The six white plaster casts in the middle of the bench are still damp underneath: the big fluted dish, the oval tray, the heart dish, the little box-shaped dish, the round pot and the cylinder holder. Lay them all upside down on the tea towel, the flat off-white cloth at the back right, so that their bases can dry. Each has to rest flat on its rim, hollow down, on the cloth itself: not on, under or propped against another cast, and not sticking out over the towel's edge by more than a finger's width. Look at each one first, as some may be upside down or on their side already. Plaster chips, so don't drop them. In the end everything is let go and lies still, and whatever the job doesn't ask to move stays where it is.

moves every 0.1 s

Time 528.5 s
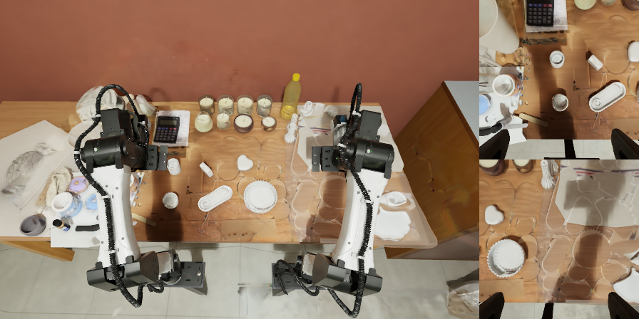C559 R564661347499588547600500502094 L429661348500588548600500501094

L509508501498501500460
L518515501495502499460
L529523502493503499465
L533524504493503499484
L534526505493502500492
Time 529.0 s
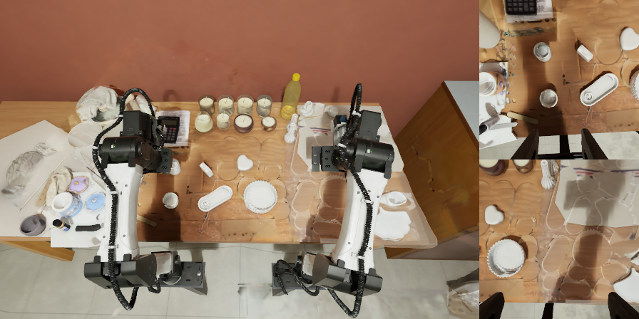C559 R564661347499588547600500502094 L439669348504592540600498495040

L521518505495499500500
L522518506495499500500
L525520506495499500500
L534525506494501500500
L525520505495500500500
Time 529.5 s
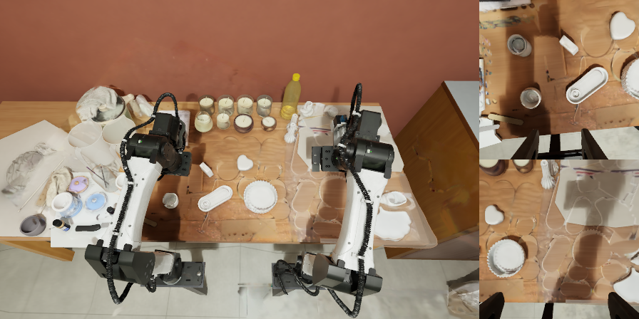C559 R564661347499588547600500502094 L450676349505594533600497492039

L523518506495499500500
L526519505495499500500
L535524505494501500500
L526520503495500500500
L525519504495499500500
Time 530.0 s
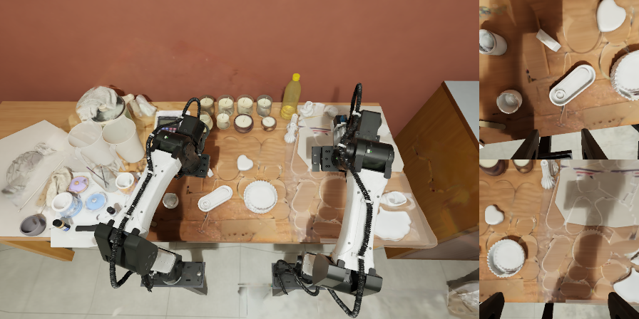C559 R564661347499588547600500502094 L462685350507597525599496489039

L527519504495499500500
L535524504493501500500
L526519503495501501500
L526519503495500500500
L529519503495500499500
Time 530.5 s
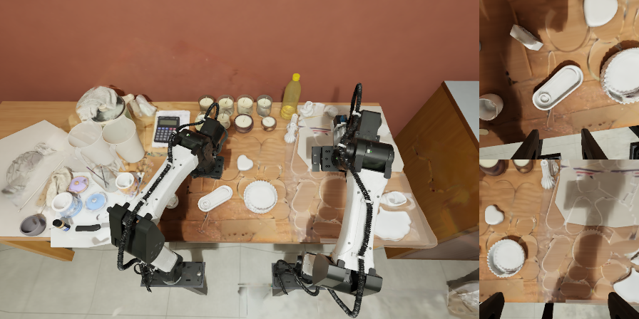C559 R564661347499588547600500502094 L473693351506598518599496488039

L536524503493502499500
L528519503494502499500
L528517504494501498500
L532515504495502497500
L540520504493503496500
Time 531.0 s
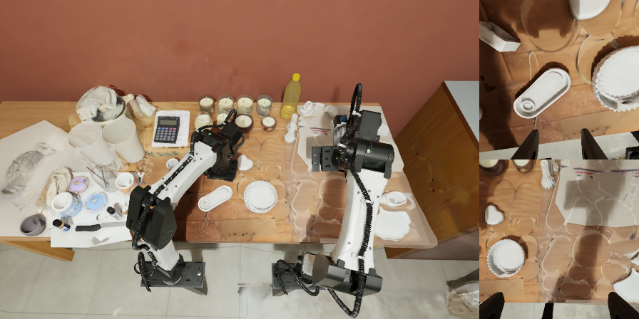C559 R564661347499588547600500502094 L483703352504599510599497485039

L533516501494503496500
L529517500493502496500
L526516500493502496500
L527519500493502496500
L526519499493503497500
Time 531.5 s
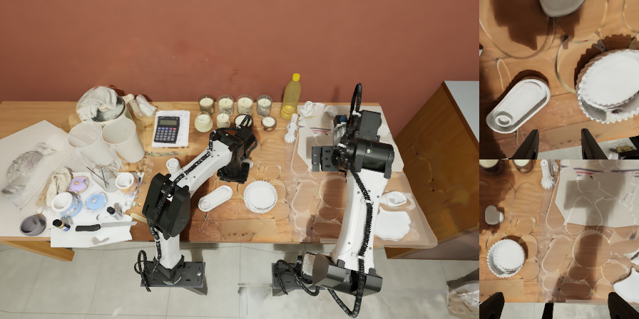C559 R564661347499588547600500502094 L492711353506600503598495483039

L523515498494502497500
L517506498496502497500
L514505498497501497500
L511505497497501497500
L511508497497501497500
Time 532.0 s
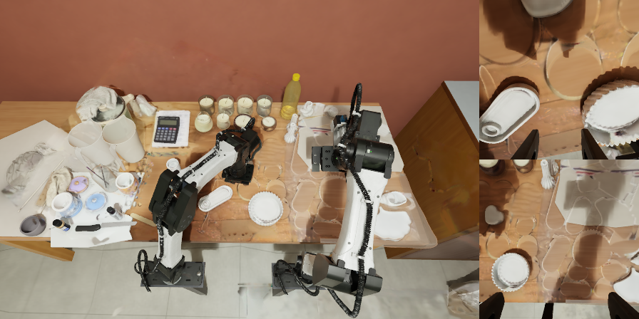C559 R564661347499588547600500502094 L496716354507600500598493482039

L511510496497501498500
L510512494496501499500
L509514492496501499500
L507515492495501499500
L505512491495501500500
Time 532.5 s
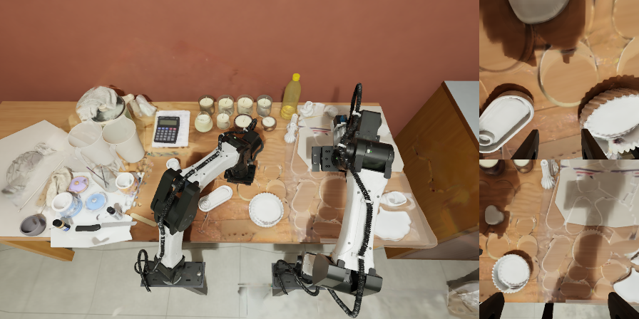C559 R564661347499588547600500502094 L498718355508600501598492481039

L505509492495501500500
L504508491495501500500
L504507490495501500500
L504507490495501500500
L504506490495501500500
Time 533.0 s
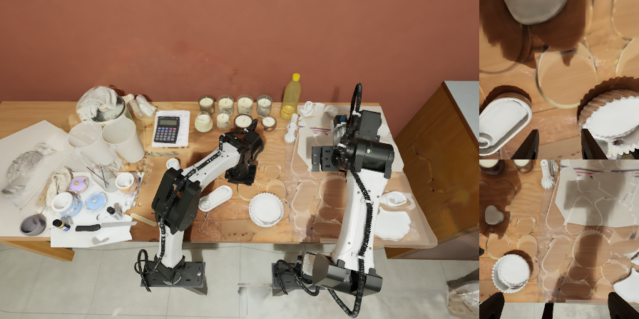C559 R564661347499588547600500502094 L499719355509600501598492481039

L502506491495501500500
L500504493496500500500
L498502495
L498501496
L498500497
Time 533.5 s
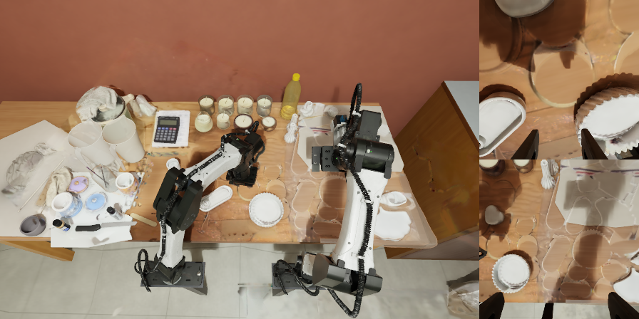C559 R564661347499588547600500502094 L500720353510600498598490481039

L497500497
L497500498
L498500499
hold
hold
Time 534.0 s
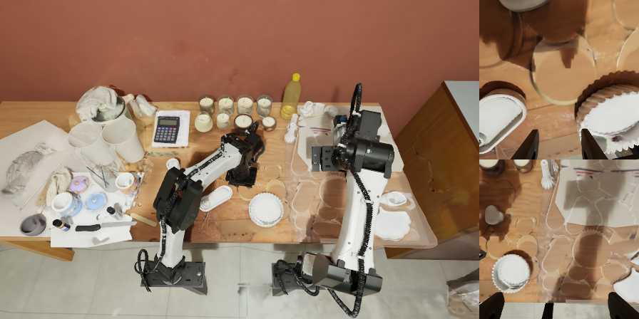C559 R564661347499588547600500502094 L499720353509600497598491481039

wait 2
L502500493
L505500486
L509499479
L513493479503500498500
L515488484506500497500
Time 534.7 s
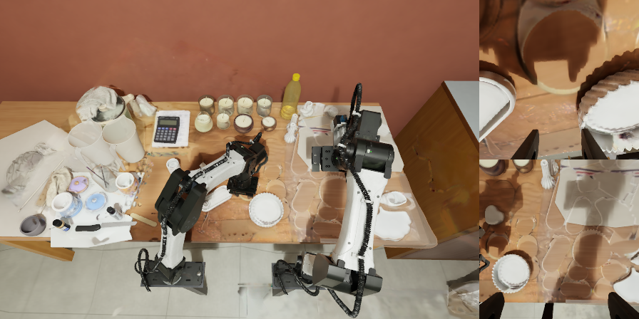C559 R564661347499588547600500502094 L499725344504599490598495481039

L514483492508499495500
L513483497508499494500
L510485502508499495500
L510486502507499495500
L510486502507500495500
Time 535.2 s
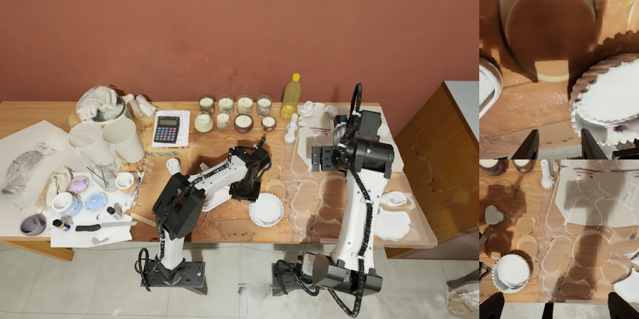C559 R564661347499588547600500502094 L501724339504600491598494482039

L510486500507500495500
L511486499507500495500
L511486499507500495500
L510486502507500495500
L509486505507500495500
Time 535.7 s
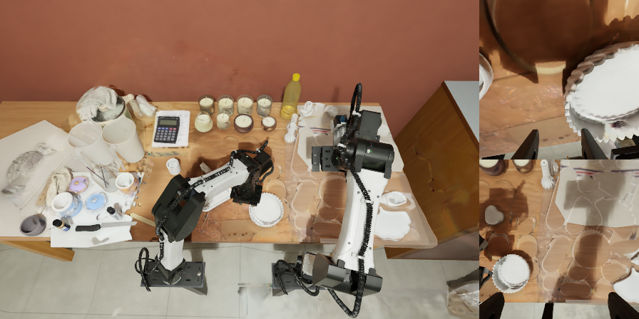C559 R564661347499588547600500502094 L502724336504600491598495481039

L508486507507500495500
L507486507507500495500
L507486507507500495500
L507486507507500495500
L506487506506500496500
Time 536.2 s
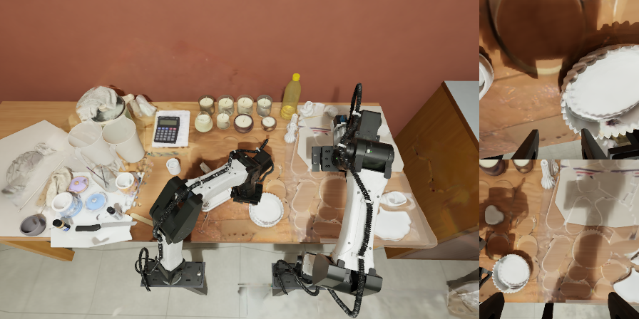C559 R564661347499588547600500502094 L503722337507600494598492482039

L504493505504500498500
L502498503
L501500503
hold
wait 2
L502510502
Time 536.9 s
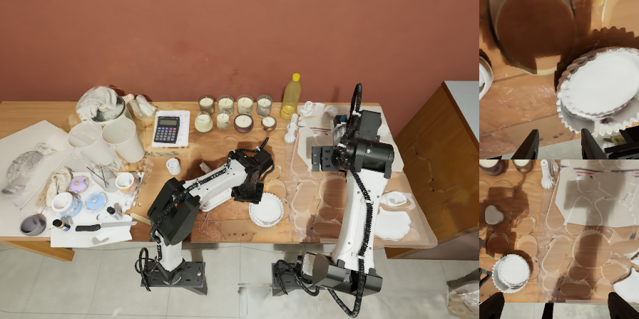C559 R564661347499588547600500502094 L504721338509600496598491482039

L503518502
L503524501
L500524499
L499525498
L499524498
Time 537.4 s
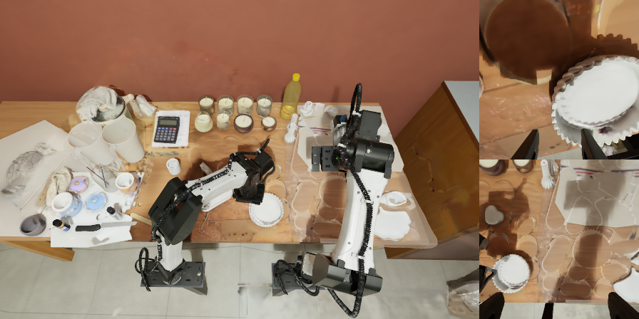C559 R564661347499588547600500502094 L506724338511599498598489481039

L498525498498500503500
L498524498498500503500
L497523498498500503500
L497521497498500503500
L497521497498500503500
